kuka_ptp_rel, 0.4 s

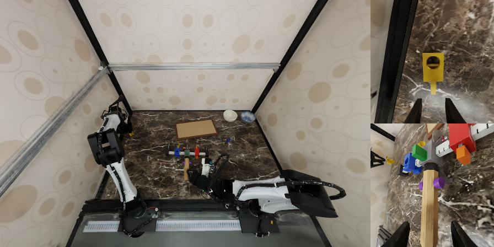R joints 77 83 31 13 30 78, 164 22 92, 64 53 -56, -1 -72 -69, 52. L joints 21 127 106 -54 2 5, 460 476 74, 24 6 -97, 27 -96 1, 31. Camera -55 64 799, 63 -1 -77, -1 -100 0

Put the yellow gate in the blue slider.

L: PTP_REL {A1 -0.03, A2 1.60, A3 -1.01, A4 2.63, A5 -0.04, A6 -0.04}
L: GRIP(30.0)
